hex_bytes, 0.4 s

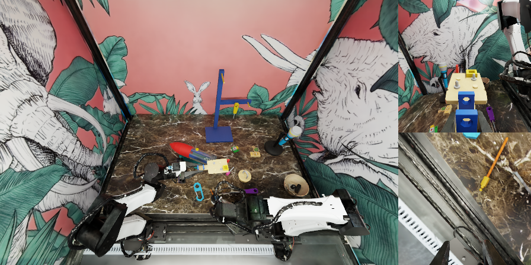R 126 767 150, -18 97 16, 62 -2 79, 36. L 1 621 303, 98 -17 5, 10 28 -95, 20. Camera 886, 0 78 62, 100 0 0

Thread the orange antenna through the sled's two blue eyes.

77D7F48BF6E3AACA169D1800800800800800800FFF
